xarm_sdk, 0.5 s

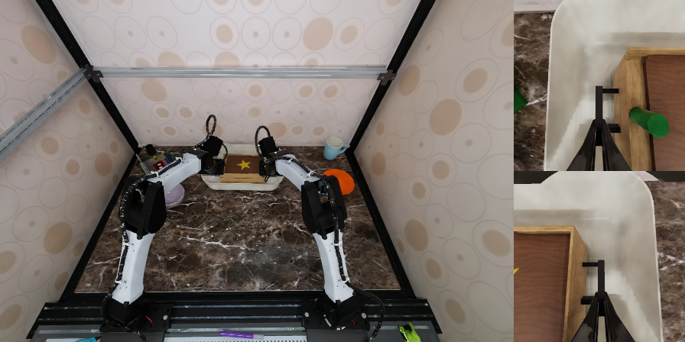R 538 -126 69, 51 1 -86, -2 -100 -2, 8. L 544 122 73, 52 1 -86, -2 -100 -2, 8. Camera -58 -53 795, 64 -2 -77, -1 -100 1
right.set_servo_cartesian([538.1, -126.0, 69.3, -178.6, -30.7, -1.8])
right.set_gripper_position(72)
left.set_servo_cartesian([543.7, 121.9, 73.1, -178.7, -31.0, -2.0])
left.set_gripper_position(74)

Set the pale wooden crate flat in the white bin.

right.set_servo_cartesian([555.4, -128.8, 93.0, -179.5, -36.1, -1.7])
right.set_gripper_position(0)
left.set_servo_cartesian([561.6, 118.0, 92.1, -180.2, -35.9, -2.3])
left.set_gripper_position(0)
